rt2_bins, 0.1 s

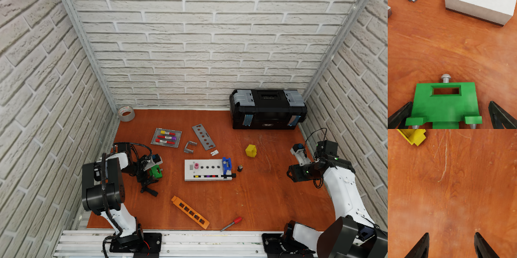R 247 -363 134, 36 7 -93, 17 -98 0, 53. L 301 274 25, 23 -57 -79, -93 -37 0, 93. Camera -118 80 895, 62 0 -78, 0 -100 1

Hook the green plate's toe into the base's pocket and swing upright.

0 128 128 128 128 128 128 110 128 128 128 128 128 129 0
